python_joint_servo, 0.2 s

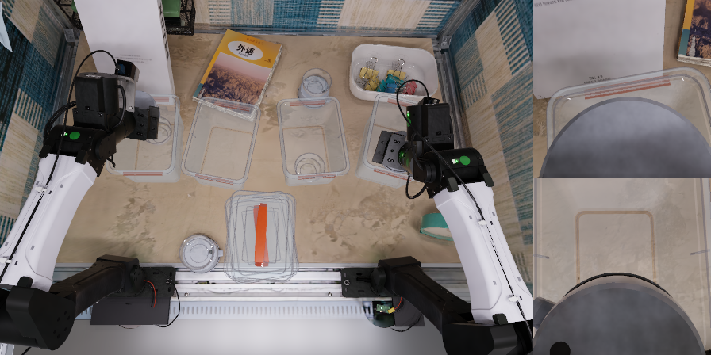R joints 7 66 62 -58 15 19, 278 -314 194, 47 -19 -86, -28 -96 6, 82. L joints -7 73 63 -38 -5 4, 358 277 206, 65 2 -76, -12 -98 -13, 83. Camera 1 3 877, 30 -2 -96, 0 -100 3
right.servo_j([0.125, 1.148, 1.082, -1.008, 0.257, 0.333])
right.gripper.move(0.082)
left.servo_j([-0.124, 1.275, 1.096, -0.662, -0.093, 0.075])
left.gripper.move(0.083)

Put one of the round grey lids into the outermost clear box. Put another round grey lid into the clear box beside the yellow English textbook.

right.servo_j([0.035, 1.242, 1.179, -0.908, 0.167, 0.236])
right.gripper.move(0.077)
left.servo_j([-0.250, 1.272, 1.126, -0.666, -0.181, -0.054])
left.gripper.move(0.078)
